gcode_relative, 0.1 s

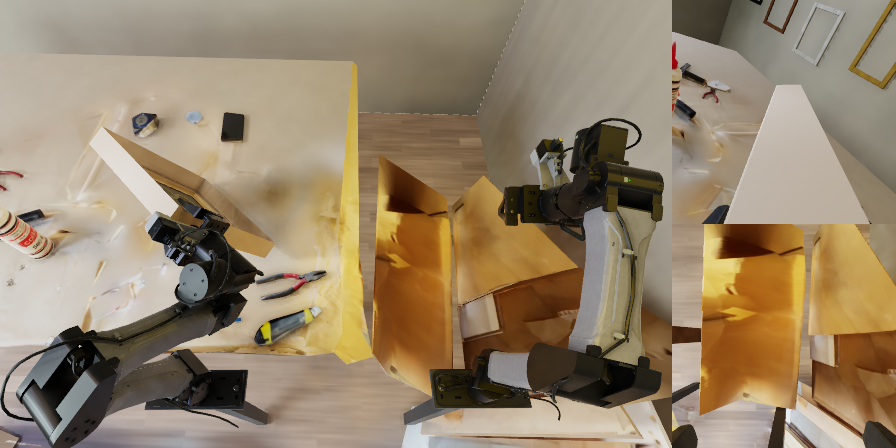R 275 -356 313, 44 2 -90, -2 -100 -3, 92. L 260 309 317, 66 75 1, 67 -60 44, 57. Camera -121 16 936, 51 -1 -86, -1 -100 1

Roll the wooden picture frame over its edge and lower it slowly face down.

T1 G91 G1 X0.0 Y0.0 Z0.0 A0.0 B0.0 C0.0 S92.0
T2 G91 G1 X0.0 Y-0.4 Z-0.3 A0.1 B0.0 C0.1 S15.6
